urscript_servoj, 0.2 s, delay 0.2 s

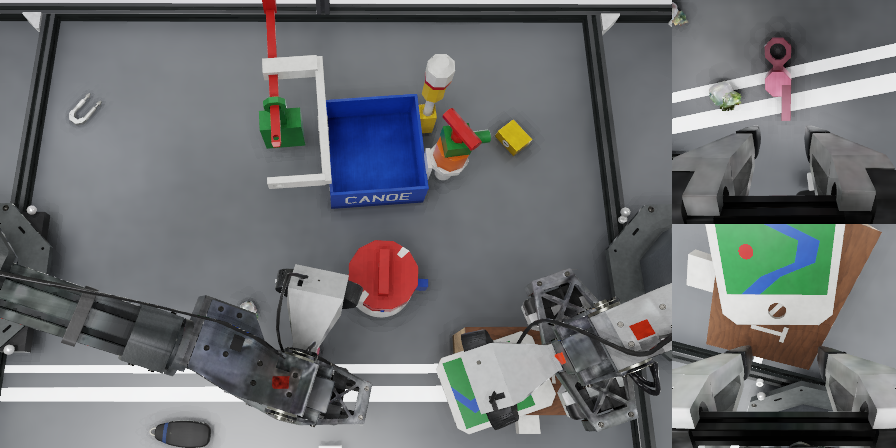R joints 22 -11 39 3 71 4, -102 -258 120, 2 -12 -99, 95 31 -2, 51. L joints -17 27 -2 0 67 -94, -136 31 69, 1 2 -100, -23 -97 -2, 34. Camera -158 -16 821, 29 1 -96, 0 -100 -1
servoj([0.3831, -0.1939, 0.6866, 0.0477, 1.2390, 0.0691]) # right
rq_move(53) # right
servoj([-0.3051, 0.4681, -0.0431, -0.0030, 1.1692, -1.6485]) # left
rq_move(123) # left

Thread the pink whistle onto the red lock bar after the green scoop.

servoj([0.3812, -0.2505, 0.6378, 0.0475, 1.3215, 0.0733]) # right
rq_move(49) # right
rq_move(126) # left
